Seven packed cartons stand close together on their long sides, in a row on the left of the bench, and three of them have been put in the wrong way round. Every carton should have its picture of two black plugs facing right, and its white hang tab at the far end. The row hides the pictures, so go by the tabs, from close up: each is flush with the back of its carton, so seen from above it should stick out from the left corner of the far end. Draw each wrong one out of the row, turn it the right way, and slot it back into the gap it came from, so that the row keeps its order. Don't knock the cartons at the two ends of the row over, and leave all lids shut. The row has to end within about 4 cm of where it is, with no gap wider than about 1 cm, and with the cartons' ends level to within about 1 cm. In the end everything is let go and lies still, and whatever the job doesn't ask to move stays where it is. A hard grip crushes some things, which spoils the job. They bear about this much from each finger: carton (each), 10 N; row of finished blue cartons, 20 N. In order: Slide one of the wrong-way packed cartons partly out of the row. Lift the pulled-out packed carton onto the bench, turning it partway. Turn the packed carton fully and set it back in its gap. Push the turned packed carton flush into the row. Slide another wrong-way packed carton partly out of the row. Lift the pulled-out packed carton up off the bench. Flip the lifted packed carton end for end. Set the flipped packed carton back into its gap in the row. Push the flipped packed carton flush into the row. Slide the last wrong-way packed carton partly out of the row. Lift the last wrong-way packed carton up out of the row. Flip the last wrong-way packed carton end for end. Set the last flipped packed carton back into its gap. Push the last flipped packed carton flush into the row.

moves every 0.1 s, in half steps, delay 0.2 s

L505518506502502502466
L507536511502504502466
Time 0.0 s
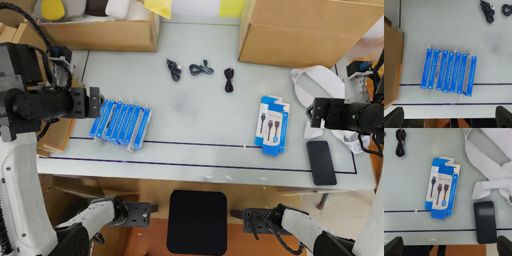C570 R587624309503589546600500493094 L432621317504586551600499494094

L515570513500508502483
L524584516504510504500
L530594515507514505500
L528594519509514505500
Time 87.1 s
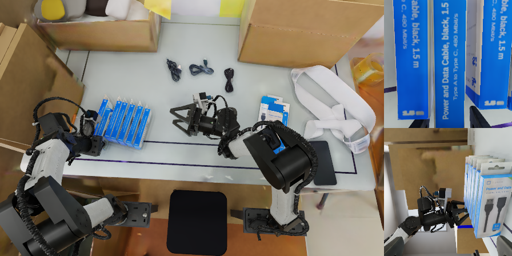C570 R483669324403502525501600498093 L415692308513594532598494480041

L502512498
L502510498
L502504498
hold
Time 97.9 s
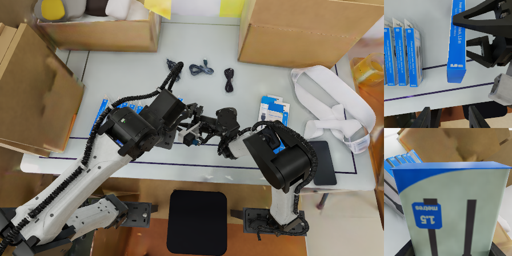C570 R483669325404501527511412545062 L477649305501594534597507475039

R500500498547500487500
R500502498525500491500
R500502498512500495500
hold
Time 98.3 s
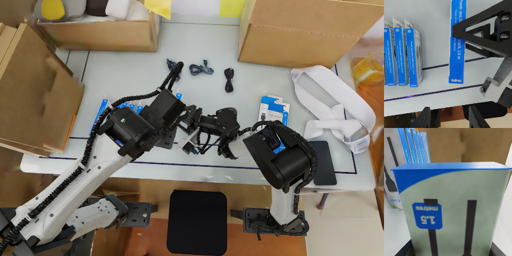C570 R483668325404501526501400505062 L477649305501594534597507475039

hold
hold
hold
hold
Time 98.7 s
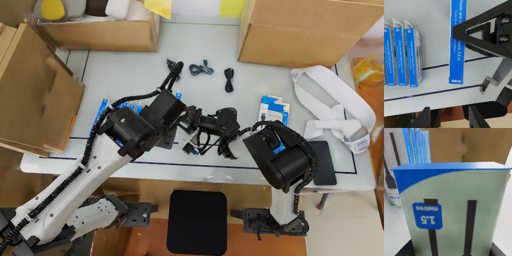C570 R483668325404501526500400501062 L477649305501594534597507475039

L509518509502502498500
L518534518504504496500
L525566528504506496500
L527596533504508498500
L524604538502508498500
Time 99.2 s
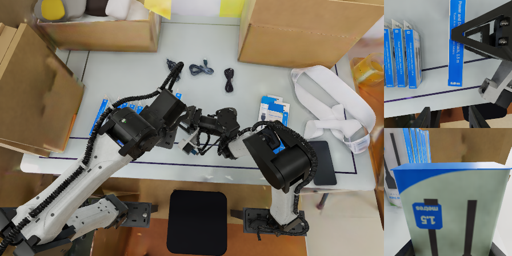C570 R483668324403501526499400500062 L478651305502594534597507475039

L518602542502506498500
L514578537502506498500
L507560527
L506538520
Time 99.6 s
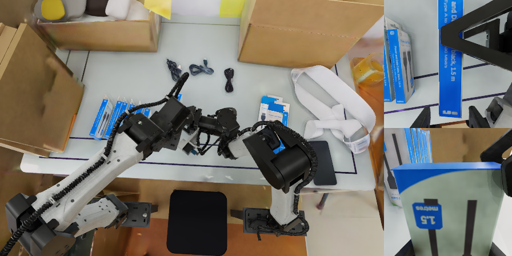C570 R483669324404502526499400501062 L479665308501594533596509473039

L505530514
L503524510
L501524508
L498524504
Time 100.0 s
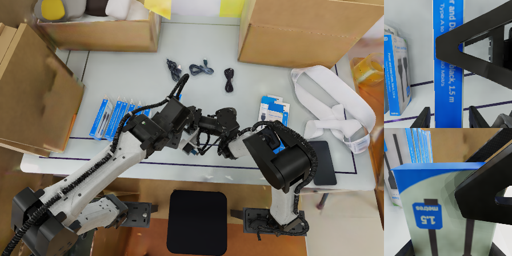C570 R483669324404502526499400502062 L480668310502594535596508473039

L496526504
L498522502
L502514502
L504504502
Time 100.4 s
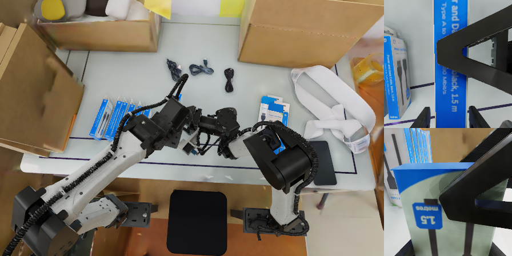C570 R483669324404502526499400502062 L480670311502594535596508473039

hold
hold
hold
hold
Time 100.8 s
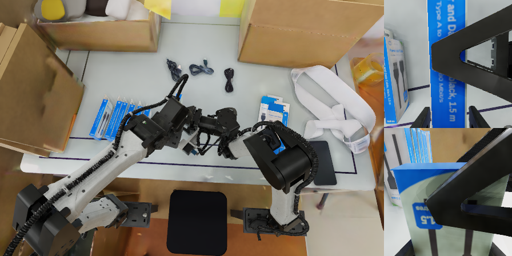C570 R483669324404502526499400502062 L480671311503594534596507471039

L498500498498498502480
L498500498498498502480
L498500498498498502489
hold
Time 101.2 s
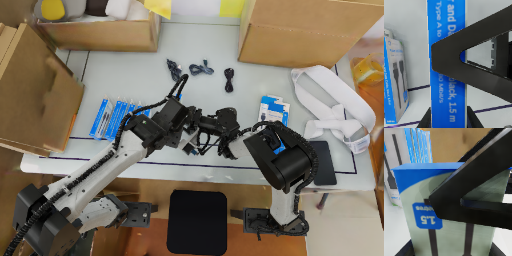C570 R483669324404502526499400502062 L480671311503594534596507471026

hold
hold
hold
hold
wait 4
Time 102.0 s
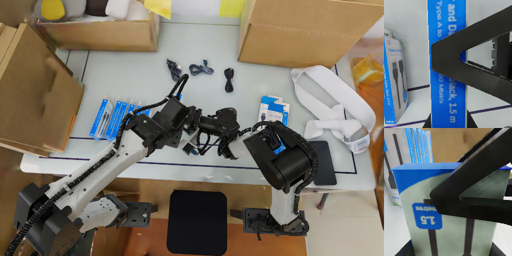C570 R483669324404502527499400502062 L481671311503594534596507472022

R500498500502500502532
R500498500502500502532
R500498500502500502517 L500496502
L502496504
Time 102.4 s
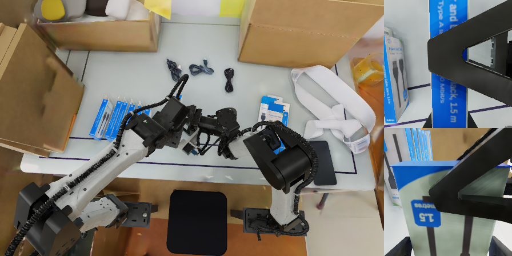C570 R483669324404502527499400502084 L480672311502595533596508472022

L504494504
L504496504
L487496509502502498500
R500504500 L467496515502506498500
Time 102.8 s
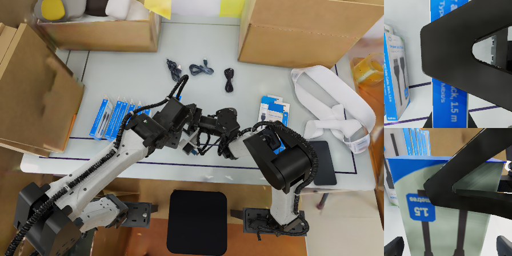C570 R483668324404501527499400501093 L480672310501595532596508472021

R500506500 L435496518502506498500
R500506500 L411496519502510496500
R500506500 L390500503502512496500
R500506500 L380504490501514494500
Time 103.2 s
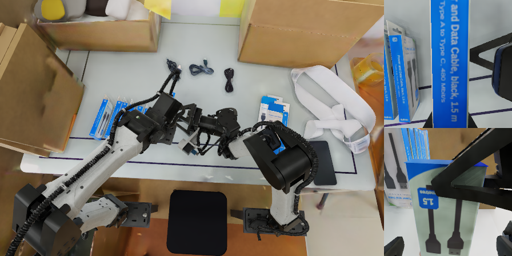C570 R483668324404500527500400500093 L472671314499595533596509475021

R500506500 L379506480501516494500
R500506500 L381506475501518494500
R512502495498498498500 L385508475501522494500
R525500490 L387512473501522494500
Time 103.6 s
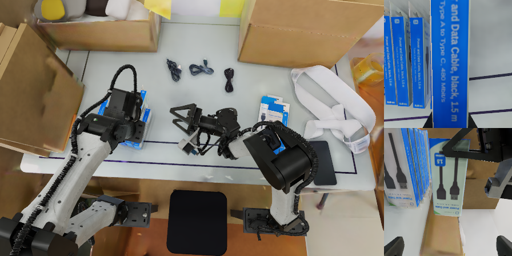C570 R483668324404500527500400500093 L449670314498594533598509480021

R548490481498496498500 L391520473502520496500
R568472477498496498500 L397528472501520494500
R583440482 L430530479501518494500
R582426480 L456532486501516492500
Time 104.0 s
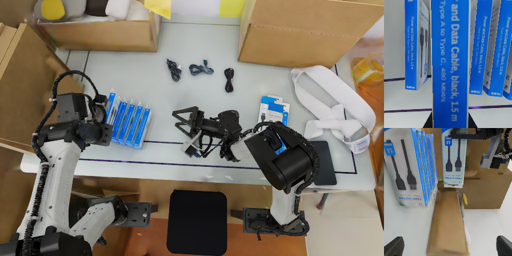C570 R487670322404503526498400504093 L424671310496594533598510484021

R562444480500496500500 L492528497503518492500
R544470482 L510520503505516491500
R523498486492496497500 L515514507507512493500
R515512490489496495500 L515512507507510491500
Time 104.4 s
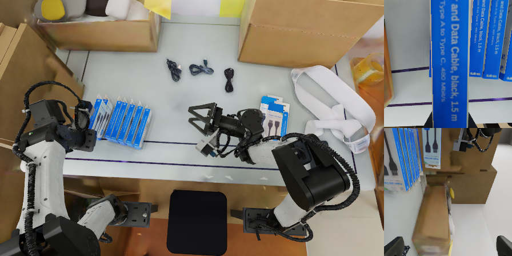C570 R498657321404498528501400497093 L414673307496595530598509483021

R512512495489498495500 L515512507507510491500
R510510497492498497500 L515512507505510491500
R510508497492498497500 L513510505505506493500
R510506497494498497500 L509506505504504496500
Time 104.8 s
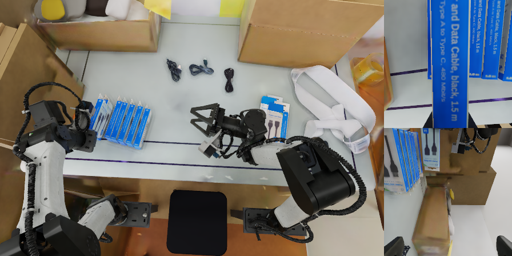C570 R500657320404499527501400498093 L415674307498595532598508480021

R508506497494500497500 L504502504
R504502498
hold
hold
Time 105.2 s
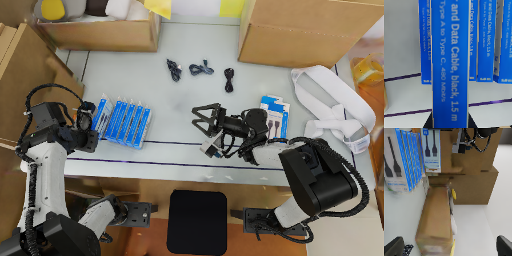C570 R501657320404500527500400501093 L416675308502594533597506477021

hold
hold
hold
hold
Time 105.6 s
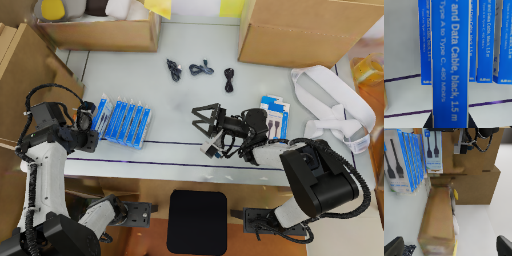C570 R501658319404501526499400502093 L417675308502594533597506477021

L496504502
L496510504502498502500
L495522507
L493534507
L492546505
L491550507502500502500
L491552507
